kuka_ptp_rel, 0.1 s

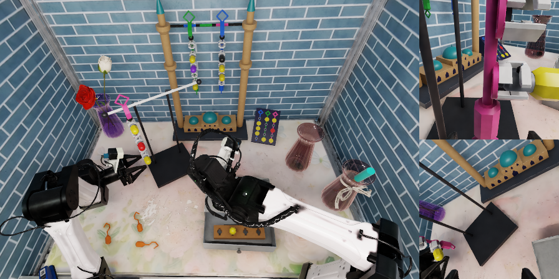R joints 60 82 75 -30 39 65, 291 -16 296, 85 21 -48, -11 -82 -56, 49. L joints 17 118 42 74 77 0, 406 254 137, 49 -87 -1, -87 -49 4, 54. Camera -89 -39 847, 65 3 -76, 1 -100 -3

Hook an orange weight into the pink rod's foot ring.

R: PTP_REL {A1 -0.56, A2 -1.05, A3 0.13, A4 -1.80, A5 -0.40, A6 -0.01}
R: GRIP(49.9)
L: PTP_REL {A1 0.55, A2 -0.75, A3 -0.49, A4 -1.17, A5 -0.47, A6 0.81}
L: GRIP(55.2)
